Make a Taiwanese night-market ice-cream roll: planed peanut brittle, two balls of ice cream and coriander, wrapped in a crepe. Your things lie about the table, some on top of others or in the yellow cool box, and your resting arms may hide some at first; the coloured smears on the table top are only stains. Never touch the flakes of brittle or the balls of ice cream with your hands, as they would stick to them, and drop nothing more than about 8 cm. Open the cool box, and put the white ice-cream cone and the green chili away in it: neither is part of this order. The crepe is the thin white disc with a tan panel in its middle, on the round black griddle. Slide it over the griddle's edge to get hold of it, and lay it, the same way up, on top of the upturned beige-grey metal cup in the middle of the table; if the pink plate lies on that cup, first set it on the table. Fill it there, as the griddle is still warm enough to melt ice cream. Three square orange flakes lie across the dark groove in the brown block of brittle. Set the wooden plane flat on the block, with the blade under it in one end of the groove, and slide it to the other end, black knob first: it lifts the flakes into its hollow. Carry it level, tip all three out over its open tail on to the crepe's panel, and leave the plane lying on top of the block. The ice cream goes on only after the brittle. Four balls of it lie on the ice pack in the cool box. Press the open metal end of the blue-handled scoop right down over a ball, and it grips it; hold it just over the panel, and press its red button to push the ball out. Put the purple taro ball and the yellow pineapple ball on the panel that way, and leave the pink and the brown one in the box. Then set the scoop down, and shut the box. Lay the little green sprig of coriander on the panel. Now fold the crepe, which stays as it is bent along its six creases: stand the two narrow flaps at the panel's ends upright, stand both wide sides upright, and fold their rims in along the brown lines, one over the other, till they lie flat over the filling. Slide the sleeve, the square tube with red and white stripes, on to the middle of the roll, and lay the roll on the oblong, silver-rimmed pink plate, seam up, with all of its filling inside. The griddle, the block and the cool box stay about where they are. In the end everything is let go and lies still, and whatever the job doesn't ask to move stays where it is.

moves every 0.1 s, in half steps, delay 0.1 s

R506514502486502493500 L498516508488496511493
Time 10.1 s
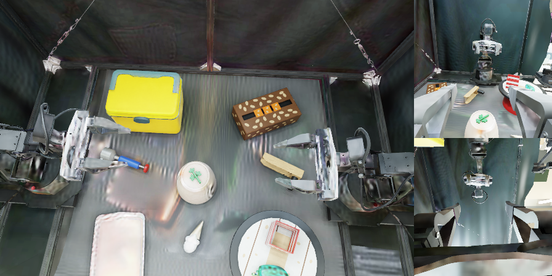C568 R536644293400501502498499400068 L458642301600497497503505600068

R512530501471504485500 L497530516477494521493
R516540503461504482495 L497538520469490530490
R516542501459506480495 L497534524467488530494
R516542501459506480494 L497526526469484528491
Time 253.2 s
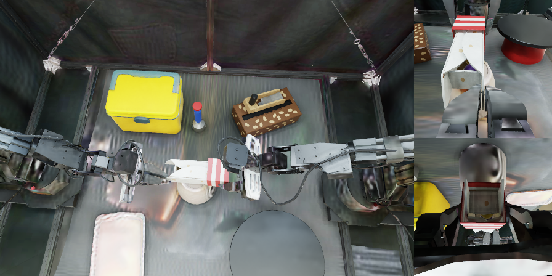C568 R507680296429571503493498400058 L476684293591541492507504600003

R472496501500500500490 L518492499
R476496501 L518492499
R486496501 L514492499
R488496501 L512492499
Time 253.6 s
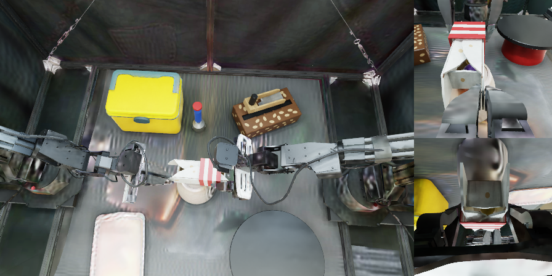C568 R503680296429571503493498400058 L478684292591541492508503600003

R486496501 L512492499
R484498501 L514492499
R484498501 L514492499500500496498
R490496500 L512490499
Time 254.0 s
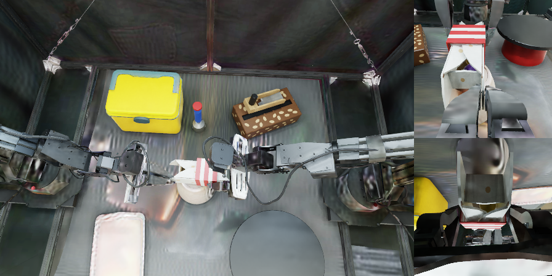C568 R500681296430571503493498400058 L479684292591541492508503600003

R496496500 L510490500
R500496500 L508490500
L508490500
L508490500
R500496500 L508490500
L508490500
L508490500
L508490500
L508490500
R500494500 L508490500
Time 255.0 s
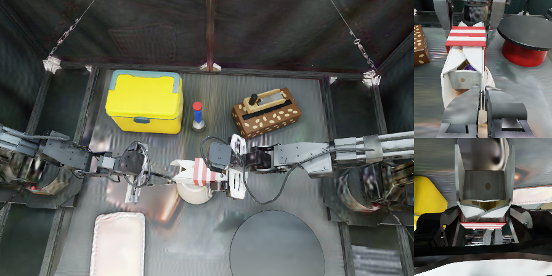C568 R499681296430571503493498400058 L479684292591541492508503600003

R500496500 L506492502
R500496500 L504494502
L502496500
L502496502
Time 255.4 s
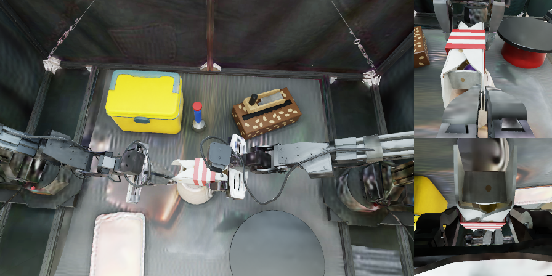C568 R499681296430571503493498400058 L480684292591540492508504600003

L502496502
L502496502
L502496502
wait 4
R500500500500500500514
R500500500500500500510
R500500500500500500507
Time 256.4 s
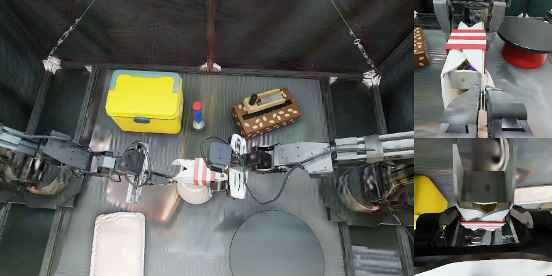C568 R499680296429571503493498400062 L480684292591540492508504600003

hold
R520478499
R542458500
R538468498
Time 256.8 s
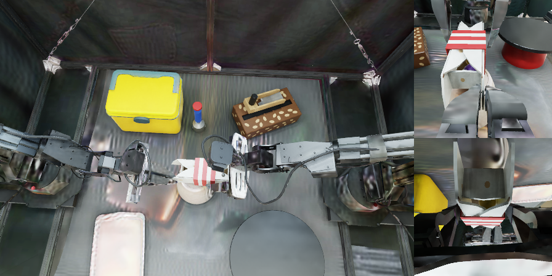C568 R500679296429570503493498400066 L480684292591540492508504600003

R550480498
R566484497
R568482497
R574492496 L492494494500504500498
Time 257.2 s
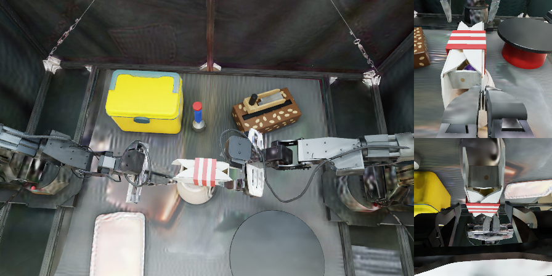C568 R509670296428569504493498400066 L480684292591540492508504600003

R580502494500498494500 L486488491500510500498
R586504494500498494500 L479482489500512500498
R560508497 L482492495502510500498
R560510497 L478502493504512502498
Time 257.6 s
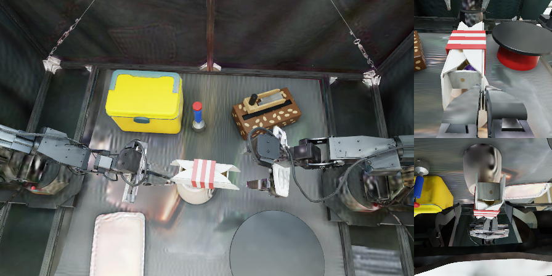C568 R522666295427569503494498400066 L479680291592538487512505599003

R570510497500500494500 L473508489504514502498
R584506496500500494500 L469508487504516504498
R560512497500500492500 L476510491502512504498
R530518499500500492500 L473510489504516502498
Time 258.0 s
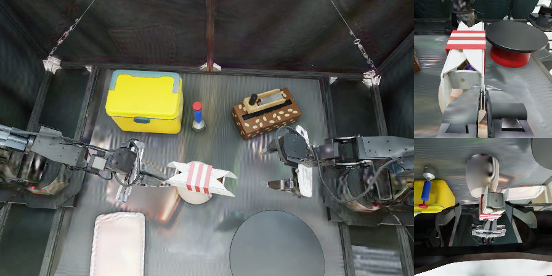C568 R533663295427568503494498400066 L476679289590538481519504598003

R510522500500500492500 L465510486502520502498
R504524500500500492500 L459510482502526502498
R504524500500500492500 L457510482504528502498
R504524500500500492500 L453514476506532502498
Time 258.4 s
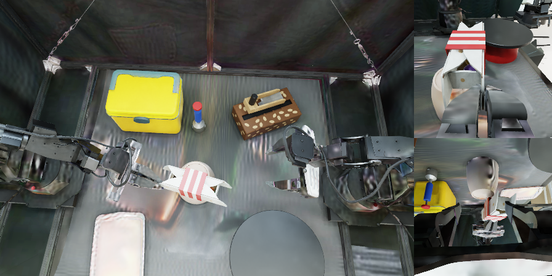C568 R535663295427568503494498400066 L472679287588538470531504595003

R504524500500500492500 L449516474504534504498
R502524500500500494500 L442520469502538504498
R502524500500500494500 L436524467502542504498
R502522500500500494500 L434530467502542504498
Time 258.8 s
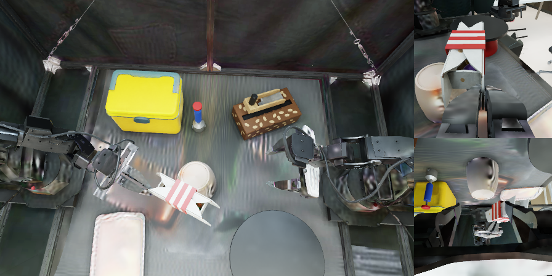C568 R535663295427569503494498400066 L464680282579538453550502586003

R502522500500500492500 L434532467500544504498
R502520500500500494500 L434538467498544504498
R502522500500500494500 L436542467498544506498
R500522500500500494500 L438544467498542506498
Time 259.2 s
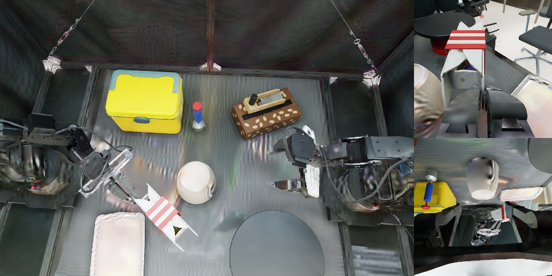C568 R536663295427568503494498400066 L454683277564539434572500570003

R500522500500500494500 L438546467498542504498
R502522500500500492500 L440546469498542504498
R502522500500500492500 L443548471496542506498
R502522500500500492500 L443548471498542506498
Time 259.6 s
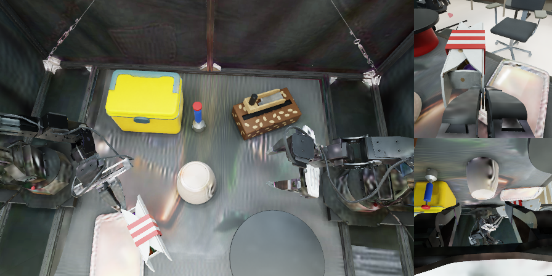C568 R536663295427568503494498400066 L444690272544540420588499548003

R500522500500500494500 L447546473498542504498
R500520500500500494500 L453544474498540504498
R500522500500500494500 L457540474498536504498
R502522500500500492500 L461532476498530504498
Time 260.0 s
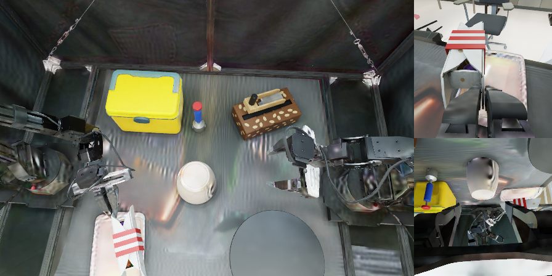C568 R536663295427568503494498400066 L437697268523541412597500525003

R502522500500500492500 L467528480498524502498
R502522500500500492500 L475524483498516502498
R500520500500500494500 L479522485498512502498
R500520500500500494500 L481520487498512504498
